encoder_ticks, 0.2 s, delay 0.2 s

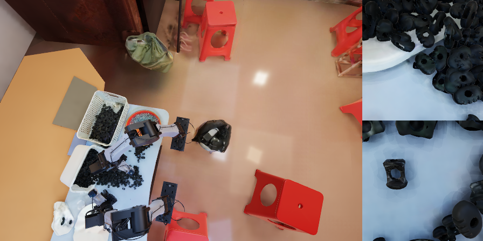R joints 39 120 84 -53 5 -115, 315 32 5, 7 -5 -100, 45 89 -2, 33. L joints 21 102 42 -2 41 51, 358 218 11, 56 -49 -67, -66 -75 0, 22. Camera -53 49 1115, 5 -29 -96, -98 -19 0
2487,3413,3004,1448,2104,739,33,2287,3208,2521,2021,2512,2631,22

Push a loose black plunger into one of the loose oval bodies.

2484,3410,3000,1449,2101,737,0,2288,3202,2523,2001,2503,2632,0
